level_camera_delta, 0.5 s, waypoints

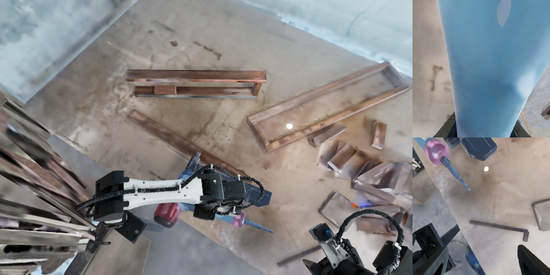R 300 693 -40, -22 92 33, 87 3 50, 78. L -5 838 94, -7 99 -14, -17 -15 -97, 44. Camera 955, 0 92 40, 100 0 0

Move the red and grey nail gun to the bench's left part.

R500500500500500500502 L448462559501492496456
